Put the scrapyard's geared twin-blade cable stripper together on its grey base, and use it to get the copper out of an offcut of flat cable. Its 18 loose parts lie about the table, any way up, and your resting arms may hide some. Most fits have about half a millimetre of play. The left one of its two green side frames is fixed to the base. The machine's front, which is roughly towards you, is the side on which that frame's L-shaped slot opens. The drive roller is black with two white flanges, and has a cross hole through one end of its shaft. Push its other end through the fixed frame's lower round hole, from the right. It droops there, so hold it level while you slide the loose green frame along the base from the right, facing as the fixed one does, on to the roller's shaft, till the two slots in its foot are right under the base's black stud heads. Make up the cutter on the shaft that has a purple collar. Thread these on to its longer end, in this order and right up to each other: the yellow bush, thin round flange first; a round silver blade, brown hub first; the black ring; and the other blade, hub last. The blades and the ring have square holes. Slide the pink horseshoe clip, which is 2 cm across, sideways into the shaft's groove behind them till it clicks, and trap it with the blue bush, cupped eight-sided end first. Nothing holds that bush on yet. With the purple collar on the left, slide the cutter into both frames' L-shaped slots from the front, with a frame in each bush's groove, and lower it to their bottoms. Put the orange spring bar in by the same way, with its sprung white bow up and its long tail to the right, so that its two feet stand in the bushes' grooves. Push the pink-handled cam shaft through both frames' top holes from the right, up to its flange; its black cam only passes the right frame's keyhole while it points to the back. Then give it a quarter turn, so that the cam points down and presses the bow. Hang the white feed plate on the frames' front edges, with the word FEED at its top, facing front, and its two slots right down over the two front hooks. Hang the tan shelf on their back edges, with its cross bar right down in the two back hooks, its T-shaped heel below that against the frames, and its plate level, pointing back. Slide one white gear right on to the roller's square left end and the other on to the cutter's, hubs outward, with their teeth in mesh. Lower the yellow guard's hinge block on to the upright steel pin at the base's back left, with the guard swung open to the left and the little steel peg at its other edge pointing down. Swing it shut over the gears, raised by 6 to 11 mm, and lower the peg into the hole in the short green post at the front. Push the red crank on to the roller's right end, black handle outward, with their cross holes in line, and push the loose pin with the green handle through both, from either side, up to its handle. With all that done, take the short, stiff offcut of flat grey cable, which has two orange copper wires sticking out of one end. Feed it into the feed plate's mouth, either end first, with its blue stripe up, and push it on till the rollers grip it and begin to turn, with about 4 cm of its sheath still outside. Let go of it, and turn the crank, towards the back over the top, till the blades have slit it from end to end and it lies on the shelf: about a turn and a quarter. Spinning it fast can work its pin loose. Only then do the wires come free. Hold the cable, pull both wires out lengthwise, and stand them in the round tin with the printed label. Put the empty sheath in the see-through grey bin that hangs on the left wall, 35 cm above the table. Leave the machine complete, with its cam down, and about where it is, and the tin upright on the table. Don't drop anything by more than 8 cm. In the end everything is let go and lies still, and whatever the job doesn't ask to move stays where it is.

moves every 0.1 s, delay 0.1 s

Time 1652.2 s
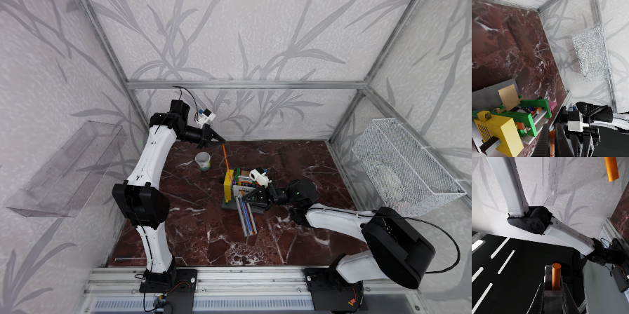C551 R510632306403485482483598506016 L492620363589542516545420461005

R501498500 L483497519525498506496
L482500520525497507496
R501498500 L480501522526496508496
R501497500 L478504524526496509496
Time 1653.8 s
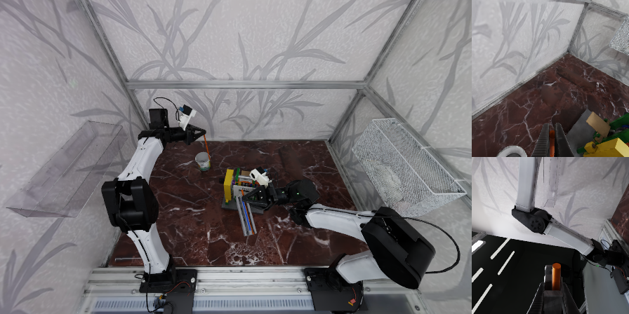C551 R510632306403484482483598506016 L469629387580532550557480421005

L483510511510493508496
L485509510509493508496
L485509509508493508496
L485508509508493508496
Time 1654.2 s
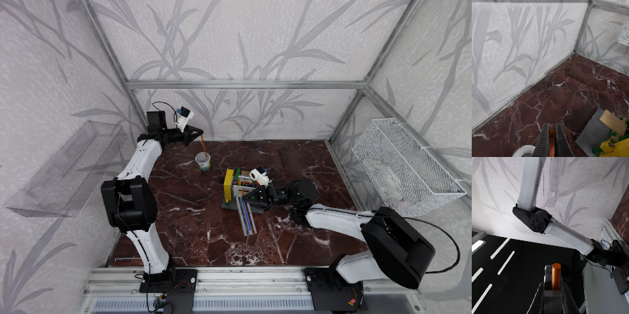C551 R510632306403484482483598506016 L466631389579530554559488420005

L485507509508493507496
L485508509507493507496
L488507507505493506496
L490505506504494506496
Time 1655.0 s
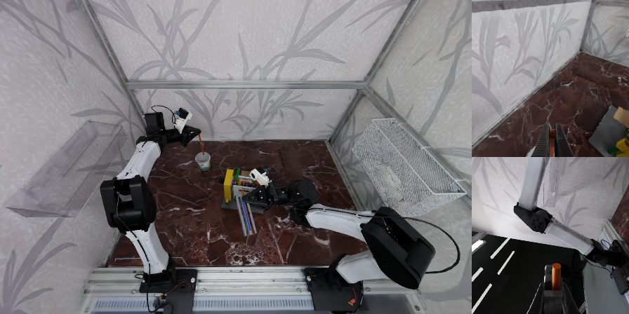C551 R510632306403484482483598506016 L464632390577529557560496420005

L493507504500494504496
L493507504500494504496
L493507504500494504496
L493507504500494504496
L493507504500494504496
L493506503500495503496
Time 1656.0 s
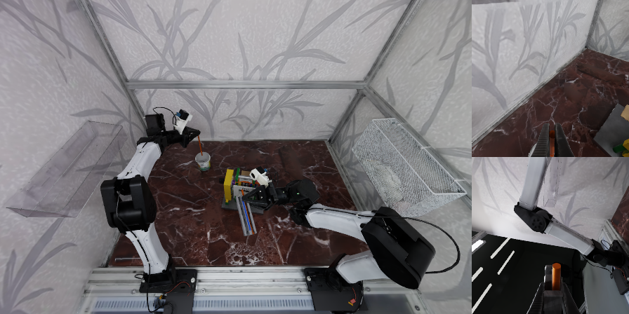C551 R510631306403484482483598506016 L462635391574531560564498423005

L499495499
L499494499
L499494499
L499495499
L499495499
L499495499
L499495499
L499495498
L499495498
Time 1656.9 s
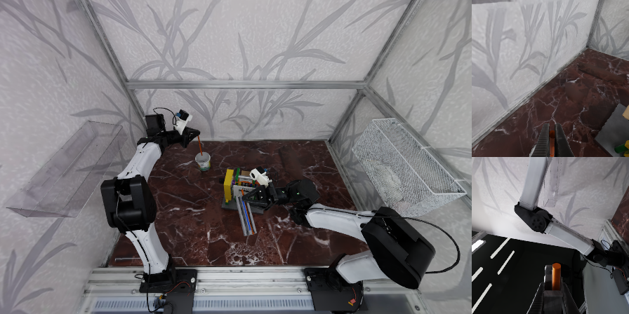C551 R510631306403484482483598506016 L462635391573531560564498423005

L500494498
L500494499
L500494499
L500495499
L500495499
L500495499
L500495499
L500495499
L500495499
L500495499
L500495499
L500495499
L500495499
L500495499
L500496499
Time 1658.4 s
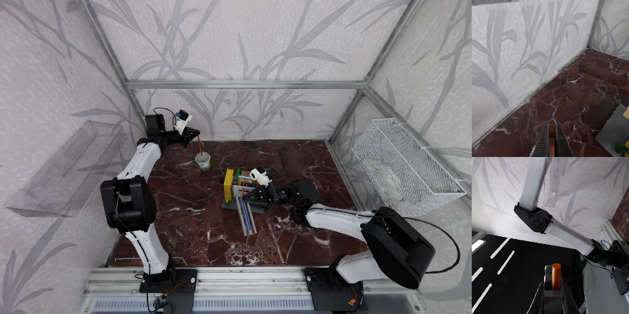C551 R510631306403484482483598506016 L462634391573531561564499423005

L500497499
hold
hold
hold
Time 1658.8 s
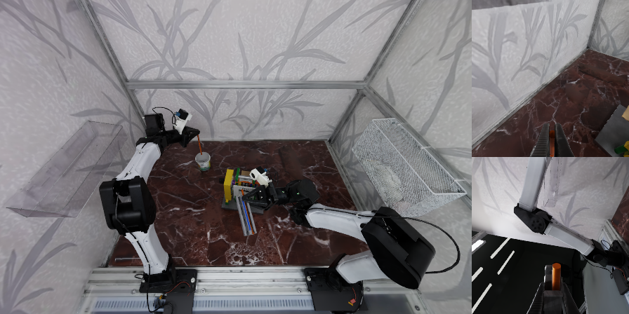C551 R510631306403484482483598506016 L462633391573531561564499424005

hold
L502510504498500502496
L504519507497500504496
L506527509495500505496
L508534512494501506496
L509540514493501507496
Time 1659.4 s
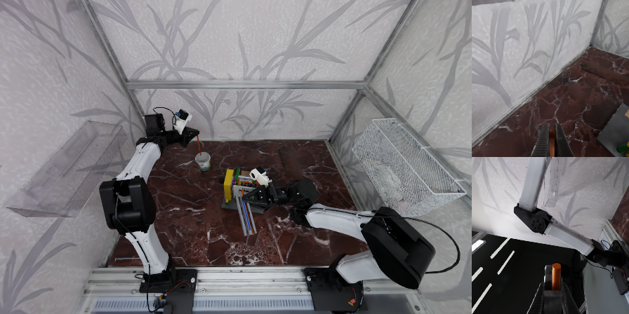C551 R510631306403484482483598506016 L462635392571534562566500425005

L510545514492501508496
L509544512491501508496
L508541510492501508496
L507539509493502508496
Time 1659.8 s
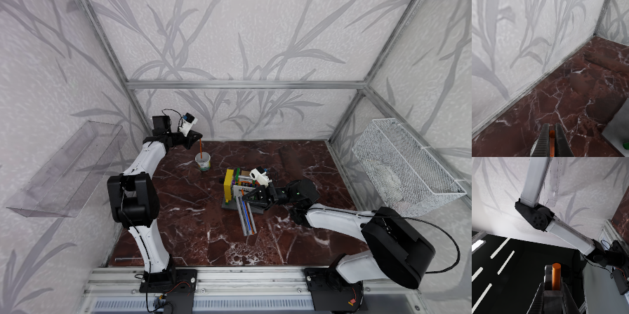C551 R510631306403484482483598506016 L464644395568542560566500425005

L508539508492502508496
L509540508492502508496
L509541507492502507496
L509542506491502507496
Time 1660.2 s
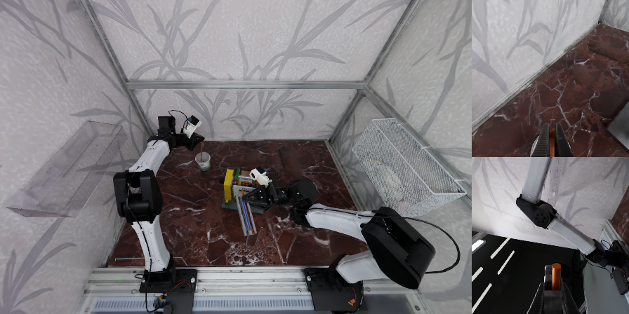C551 R510631306403484482483598506016 L465652397565550557566500425005

L508540506492502507496
L507534505493502506496
L507531504494502505496
L506528504494502505496
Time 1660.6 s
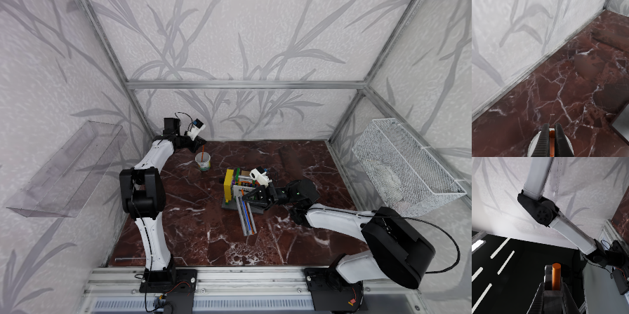C551 R510631306403484482483598506016 L466658398562555555566500425005

L506526504495502504496
L506527503495502504496
L507528502495502503496
L507526502495502503496
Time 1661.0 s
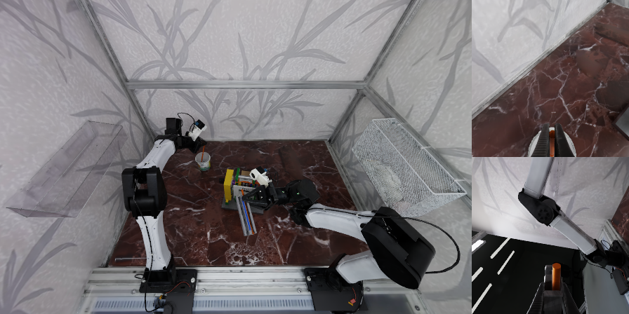C551 R510631306403484482483598506016 L466660399560558555567501426005

L507527502495503503496
L507528502495503503496
L507526502495503502496
L506523502496502502496
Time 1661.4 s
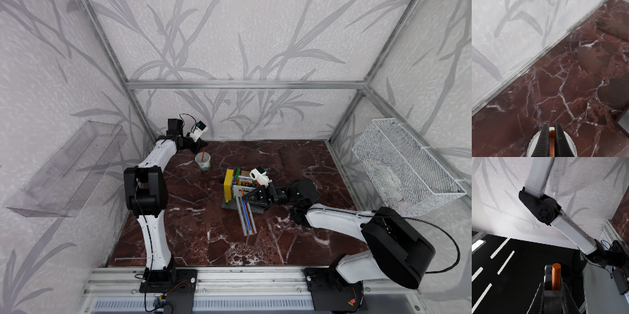C551 R510631306403484482483598506016 L467662399560559554567501425005

L506520502496502501496
L506518501497502501496
L506518501497503501496
L506518501497503501496
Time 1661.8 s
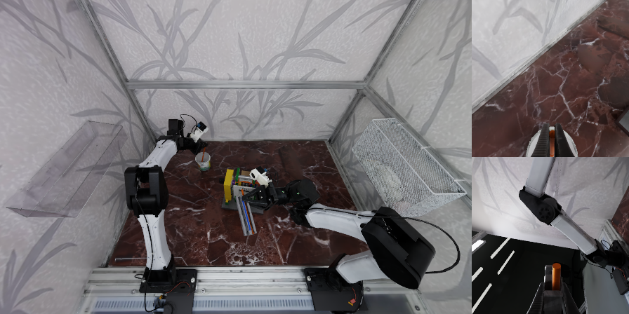C551 R510631306403484482483598506016 L467663399559560554567501426005

L506518501497503501496
L506518501496503501496
L506518501496503501496
L506516500497502500496
L505513499497502500496
L504511500
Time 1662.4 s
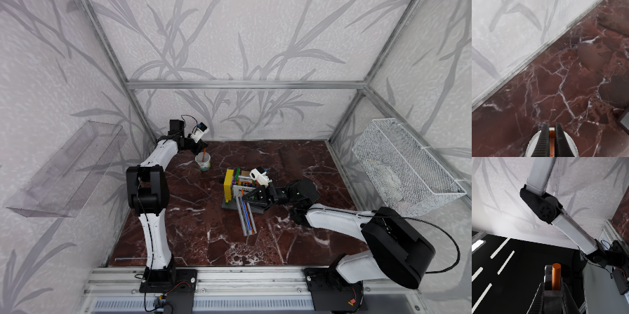C551 R510631306403484482483598506016 L467664399559561553566500425005

L505511500
L505511500
L505511500
L504511500
L504511500
L504510499
L503508499
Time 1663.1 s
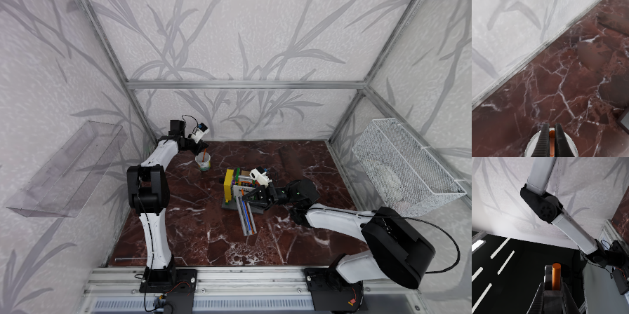C551 R510631306403484482483598506016 L467665399560561552566500425005

L503507499
L503507500
L504507500
L503507499
L503507499
L503507500
L503507500
L503507500
L503507500
L503507500
L503506499
L502505499
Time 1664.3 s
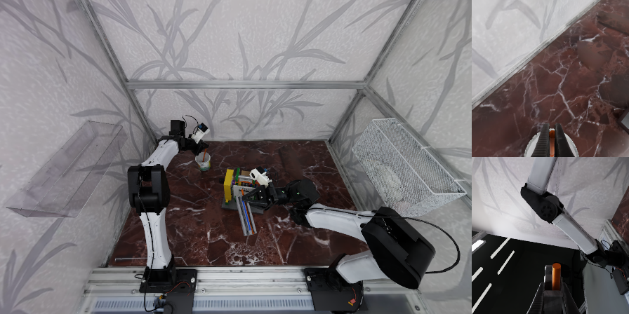C551 R510631306403484482483598506016 L468666399560561552566500425005

L502505498
L502505498
L502505498
L502505498
L502505498
L501505498
L501505498
L501505498
L501505499
L501505499
L501505499
L501505499
L501505499
L501505499
L501505499
L501505499
L501505499
L500504499
L500504498
L500504498
L500504498
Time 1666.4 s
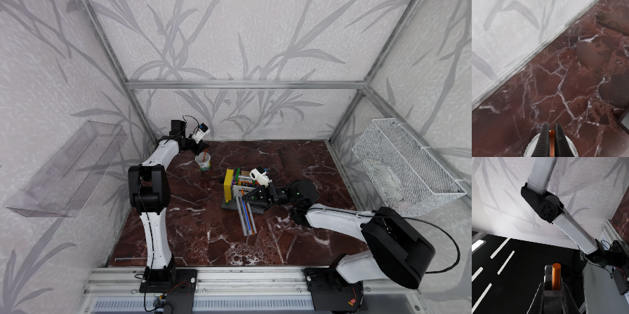C551 R510631306403484482483598506016 L468666400561561551565500424005

L500504498
L500504498
L500504498
L500504498
L500504498
L500504498
L500504498
L500504498
L499504498
L499504498
L499503498
L499503498
L499503498
L499503498
L499503498
L499503498
L499503498
L499503498
L499503498
L499503498
L499503499
L498502499
L498502499
L498502499
L498502499
L498502499
L498502499
L498502499
L499501499499500500522
L500501499500500500522
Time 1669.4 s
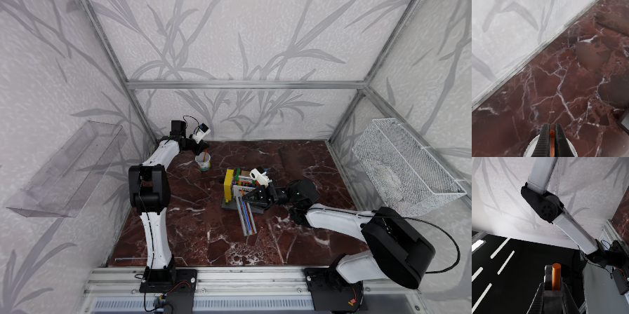C551 R510631306403484482482598506016 L469669398561563549564497424017

L500499500501500500516
L500482508507500500500
L501467514513500500500
L501463516514500500500
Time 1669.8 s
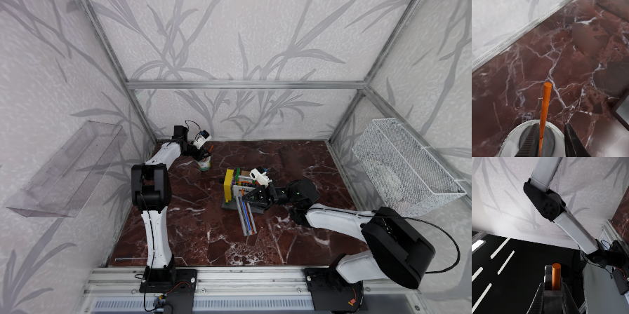C551 R510631306403484482482598506016 L468676395560568543565490425025

L501463517514501500500
L501462517515501499500
L501462517515501499500
L501461518515500499500
